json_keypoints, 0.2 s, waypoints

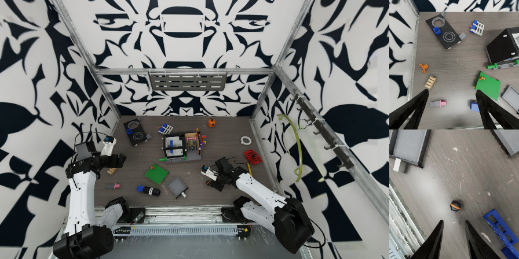R 158 -164 60, 16 36 -92, 87 -49 -4, 38. L 239 354 210, 62 -5 -78, -10 -100 -1, 89. Camera -129 -46 891, 63 -2 -77, -1 -100 1
{"right": {"points": [138.8, -206.5, 170.3, 132.7, -149.3, 61.0, 183.2, -177.7, 58.7]}, "left": {"points": [164.0, 360.0, 303.6, 233.7, 299.1, 209.6, 244.1, 408.0, 210.4]}}

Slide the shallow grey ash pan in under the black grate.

{"right": {"points": [129.9, -158.9, 196.7, 140.7, -108.7, 84.5, 181.7, -149.7, 85.1]}, "left": {"points": [164.0, 360.0, 303.6, 233.8, 299.1, 209.6, 244.2, 408.4, 210.6]}}
